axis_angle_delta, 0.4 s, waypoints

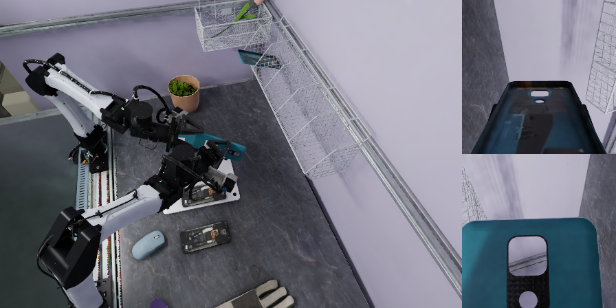R 460 25 215, 83 50 -25, -31 4 -95, 76. L 387 69 241, 92 -27 -30, 30 -3 95, 93. Camera 352 -465 929, 15 55 -82, 97 -26 0

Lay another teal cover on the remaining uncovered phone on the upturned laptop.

right position: 0.1 0.0 0.4; rotation: 0.60 -0.80 -0.03 0.7; gripper: 6.2
left position: 0.0 0.0 0.0; rotation: 0.02 -0.56 0.83 0.1; gripper: 9.3
